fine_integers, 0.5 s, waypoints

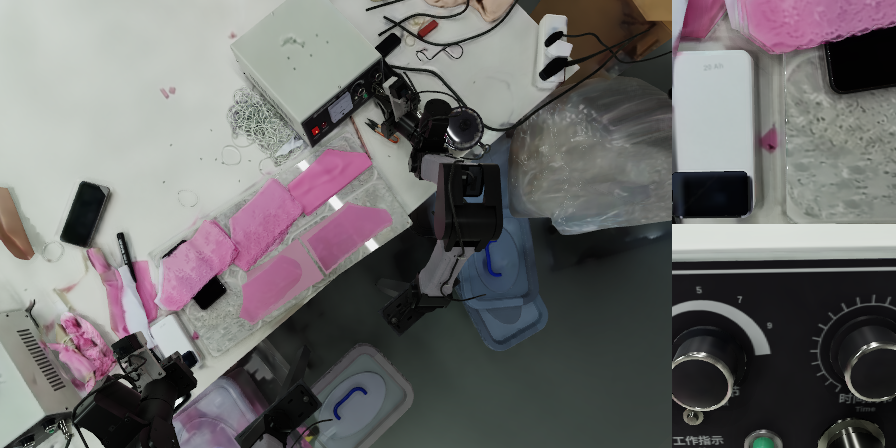R 443 -467 73, 96 1 -28, 1 -100 -1, 0. L 264 248 195, 41 -5 -91, -14 -99 -1, 22. Camera 193 -113 937, 9 -8 -99, -65 -76 0
44314,-46671,7283,-25039,-45,-18785,0,26357,24760,19545,30435,-2094,6587,2245

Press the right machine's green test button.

45516,-46256,6445,-24931,18,-18795,0,26351,24743,19537,30428,-2097,6579,2352
